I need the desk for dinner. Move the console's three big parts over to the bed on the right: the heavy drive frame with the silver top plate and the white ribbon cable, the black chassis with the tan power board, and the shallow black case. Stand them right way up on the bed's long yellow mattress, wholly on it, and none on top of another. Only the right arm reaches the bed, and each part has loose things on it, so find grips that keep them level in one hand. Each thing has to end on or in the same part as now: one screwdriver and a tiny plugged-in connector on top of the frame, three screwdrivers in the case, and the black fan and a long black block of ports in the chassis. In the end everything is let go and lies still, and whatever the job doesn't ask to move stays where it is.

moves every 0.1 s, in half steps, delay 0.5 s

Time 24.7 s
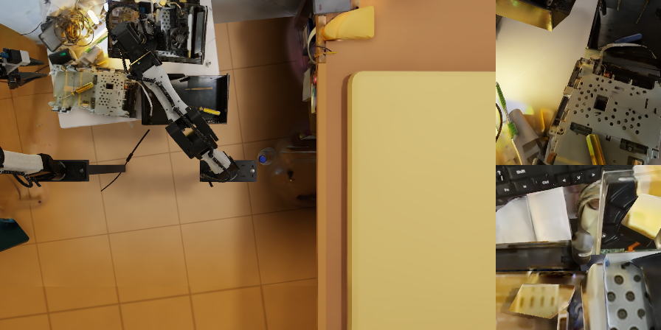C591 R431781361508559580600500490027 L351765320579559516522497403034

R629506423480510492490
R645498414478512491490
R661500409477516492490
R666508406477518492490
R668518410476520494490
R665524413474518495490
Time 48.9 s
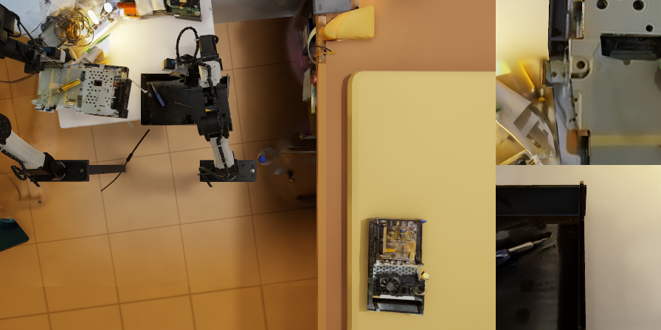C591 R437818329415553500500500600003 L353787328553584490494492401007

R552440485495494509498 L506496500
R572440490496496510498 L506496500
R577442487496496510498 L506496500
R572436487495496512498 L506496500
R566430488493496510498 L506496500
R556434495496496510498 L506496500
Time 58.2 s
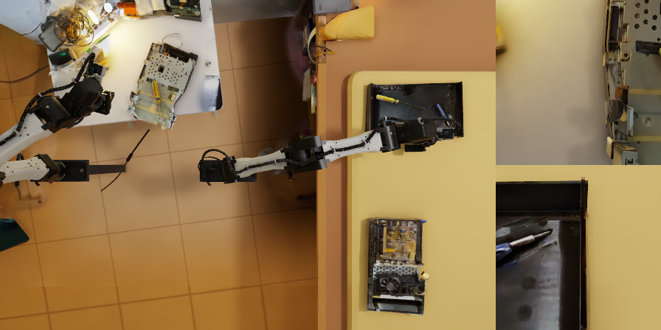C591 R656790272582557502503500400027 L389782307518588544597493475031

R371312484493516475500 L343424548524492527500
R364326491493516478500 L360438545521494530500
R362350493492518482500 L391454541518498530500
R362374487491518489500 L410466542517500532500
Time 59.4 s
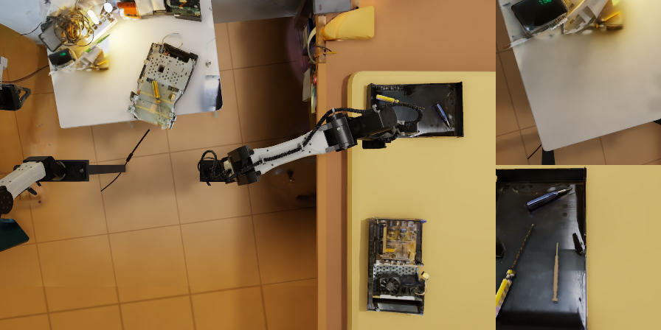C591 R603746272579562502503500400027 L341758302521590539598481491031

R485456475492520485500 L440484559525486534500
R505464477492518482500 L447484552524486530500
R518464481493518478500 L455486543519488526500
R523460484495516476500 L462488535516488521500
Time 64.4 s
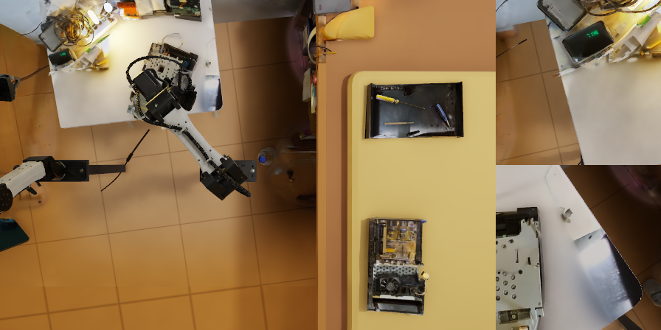C591 R459777310526583549590498457027 L333757311504587548600500492031

R394542479489502500500
R419538479489502498500
R437536480488502495500
R461530483488504492500
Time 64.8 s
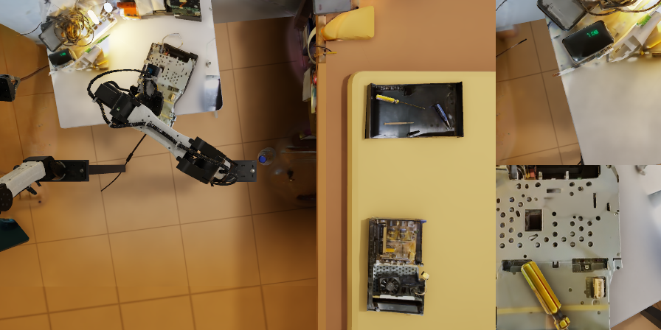C591 R429785306519585549594499465027 L333757311504588548600500492031

R477528484490504490500
R497522486490506488500
R508520488491506486500
R514518488492506488500
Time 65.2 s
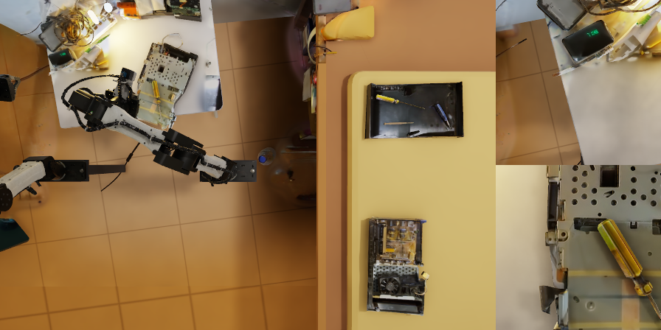C591 R411790304514587548595502469027 L333757311504588548600500492031

R517518488492506488500
R517518488492506488500
R517518488492506488500
R514516491492504488500
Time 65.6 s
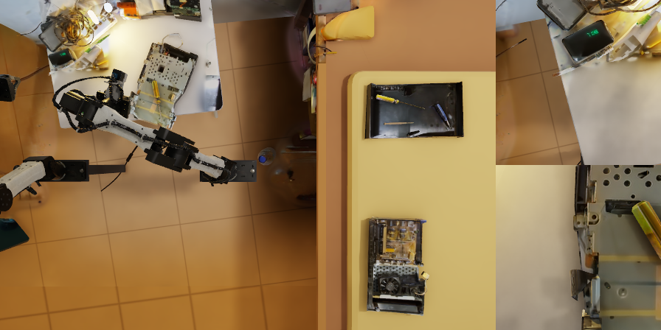C591 R402792303511588547595504470027 L333757311504588548600500492031

R512510492495502490500
R510502495497502494500
R506498497
hold
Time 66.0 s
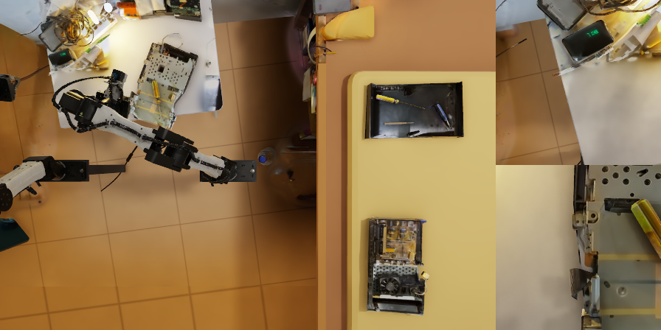C591 R403793303513588546595503469027 L333757311504588548600500492031

hold
hold
hold
R500516508
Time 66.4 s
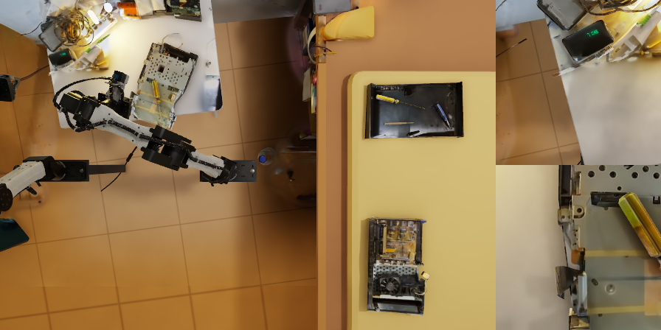C591 R404794302517588543595498467027 L333757311504588548600500492031

R503530517
R507552528
R510572536
R510576539
R504572539
R498560531
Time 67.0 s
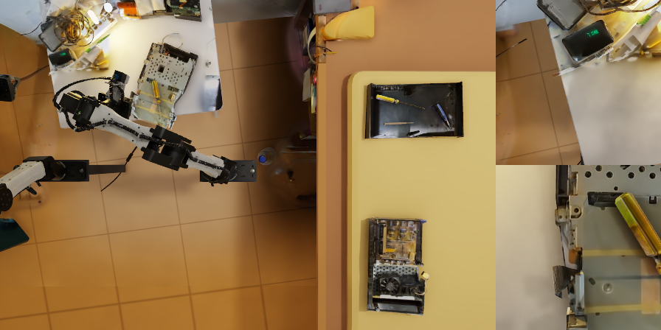C591 R404794302518588543594497467027 L333757311504588548600500492031

R495554523502496504500
R496546519502496504500
R499542518
R502532518
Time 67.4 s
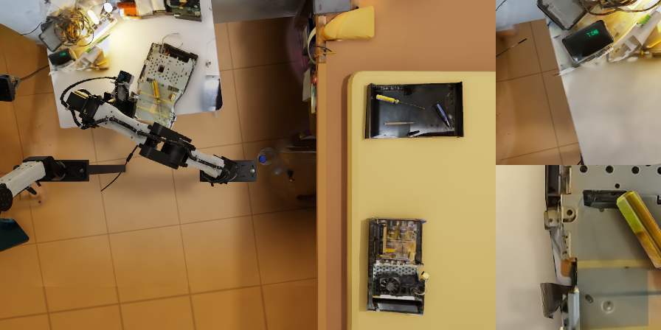C591 R406803304519589542594495466027 L333757311504588548600500492031

R503524517
R506518517
R509516514
R510516512
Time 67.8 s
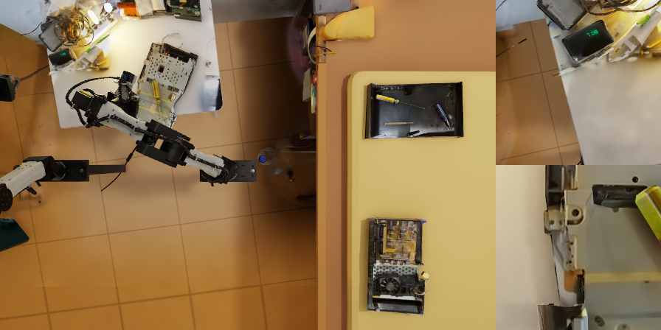C591 R406809305518589542594496467027 L333757311504588548600500492031

R507510510
R502504507
hold
hold
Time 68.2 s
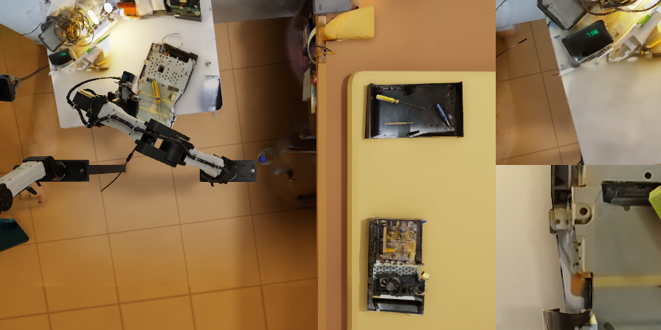C591 R405811306517589543595498467027 L333757311504588548600500492031

hold
hold
hold
R500498500500500500472
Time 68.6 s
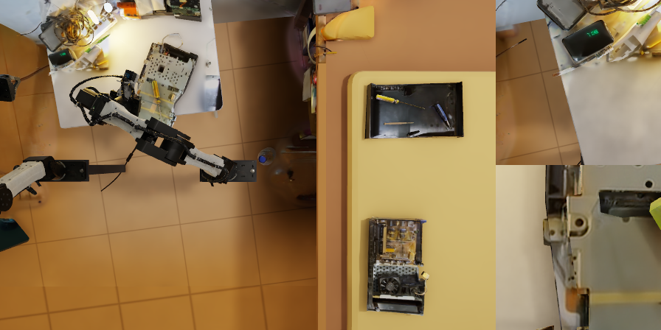C591 R406813307517589543595497468027 L333757311504588548600500492031

R500498500500500500472
R500498500500500500491
R500498500500500500493
R500498500500500500493
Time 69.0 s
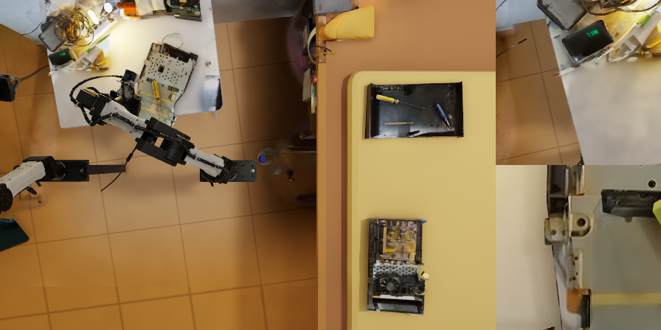C591 R406813307517589543595497468027 L333757311504588548600500492031

R500498500500500500493
hold
hold
hold
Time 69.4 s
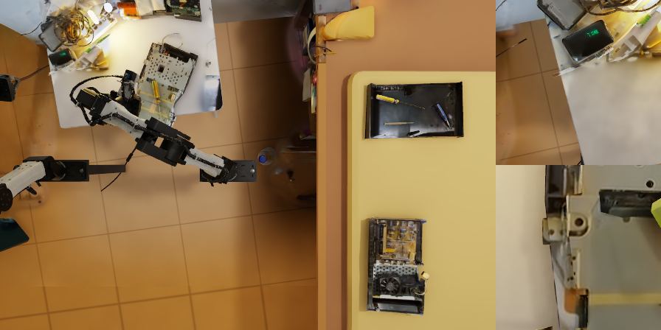C591 R406813307517589543595497468007 L333757311504588548600500492031

hold
R516448515515500490493
R534398528529498480493
R542366534534498475493
R551332539541498470493
R554320542543496471493
R557316542543496474493
R560328539539496479493
R562338533533496485493
R556360528528498490493
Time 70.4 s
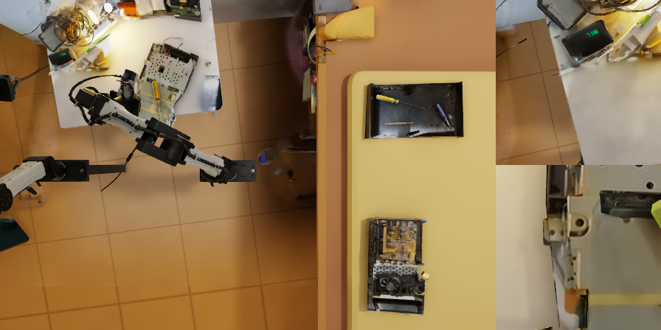C591 R407811307518589542595495468008 L333757311504588548600500492031

R546376521521498495493
R539384520524498495493
R535386521527496495493
R535386524531496493493
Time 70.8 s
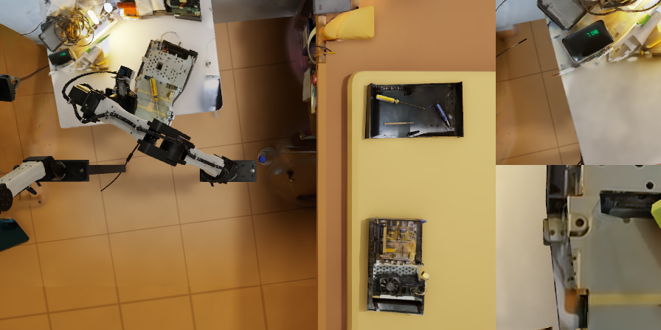C591 R407804307521589542595493469008 L333757311504588548600500492031

R536384528535496492493
R538384530535496492493
R539384531536496490493
R539388531536496490493
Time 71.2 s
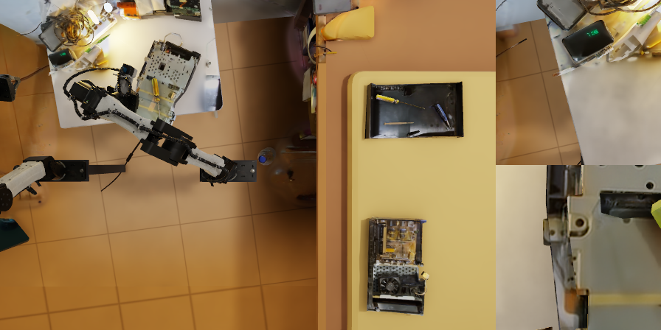C591 R409801307520591537594492468008 L333757311504588548600500492031

R539404531535498489493
R537430531532498486493
R532458530526500483493
R521482530523502484493
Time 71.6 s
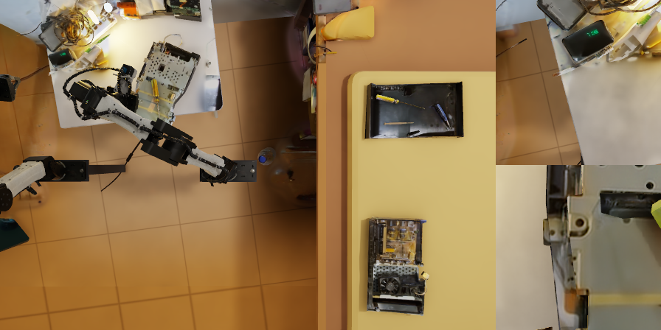C591 R409800306519591536594493468008 L333757311504588548600500492031

R510492528519502488493
R505492527518502492493
R502496524515502492493
R501498520513502495493
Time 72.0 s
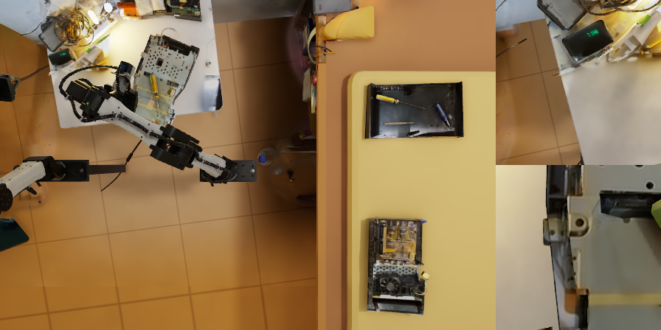C591 R411789307517589542595496469008 L333757311504588548600500492031

R499500516510502495493
R498502514508502497493
R499502513507502498493
R499504513506502497493
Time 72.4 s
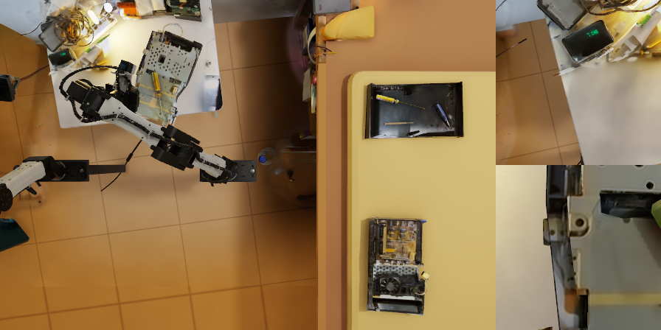C591 R414787308521587546595494469008 L333757311504588548600500492031

R500504511506502497493
R500504508506500497493
R503502508506500497493
R505498507506500497493
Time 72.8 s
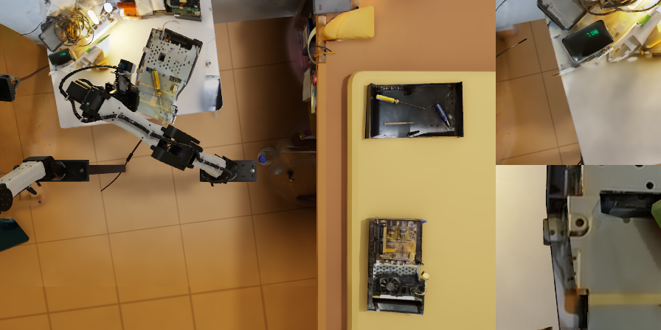C591 R414786309521586547595494469008 L333757311504588548600500492031

R507498507504500496493
R509500505505500494493
R509500505505500494493
R507498504505500494493
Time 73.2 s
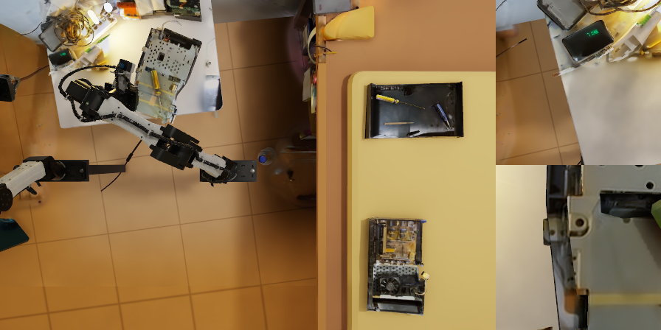C591 R413787309521585548595494469008 L333757311504588548600500492031

R509500505505500494493
R509498505505502494493
R510498507505502494493
R510498507505502494493
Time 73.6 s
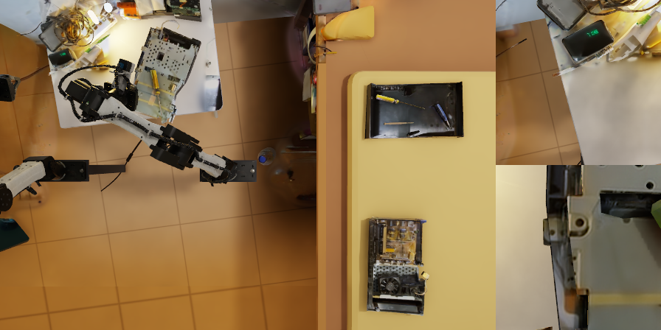C591 R412787310520585548595495469008 L333757311504588548600500492031

R510498507504502496493
R509498505504500496493
R507498507504500496493
R506496505504500496493
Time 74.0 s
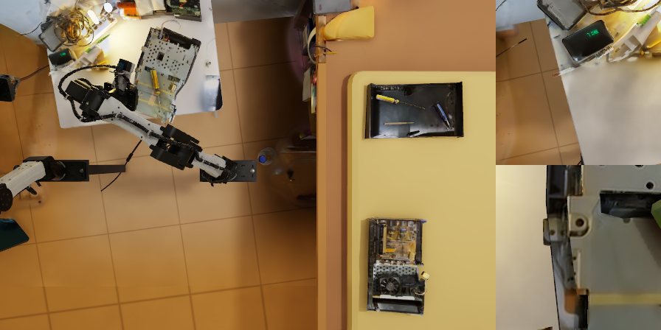C591 R412787310520585548595495469008 L333757311504588548600500492031

R505494507506500497493
R505494507506500497493
R505494507506500497493
R505494507506500497493
R505494507506500497493
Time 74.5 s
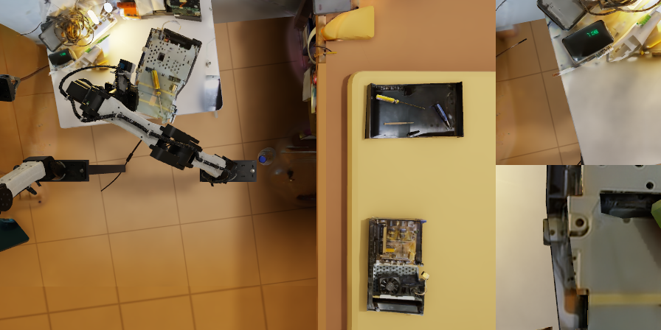C591 R413788309521585548595494469008 L333757311504588548600500492031

R505494507506500497493
R505494507506500497493
R505494507506500497493
R505494507506500497493
R505494507506500497493
R505494507506500497493
R505494507506500497493
R505494507506500497493
R505494507506500497493
R505494507506500497493
R503492508506500497493
R524490509504502496493
R544486511505502494493
R571480509501504496493
R591462508500506503493
R619432510500508508493
R639418506500508511493
